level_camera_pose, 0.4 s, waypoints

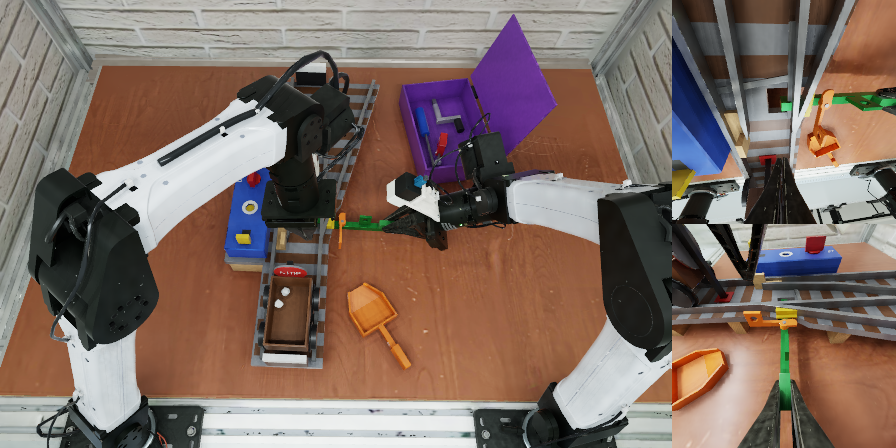R 94 664 325, -86 52 2, 4 3 100, 10. L -42 611 286, 9 98 -16, 100 -9 -3, 0. Camera 716, 0 90 44, 100 0 0
R523666331414552502504503600010 L489653322509598484600491497000

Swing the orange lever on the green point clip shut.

R524663332417556503505502600000 L489653321508598484600491497000
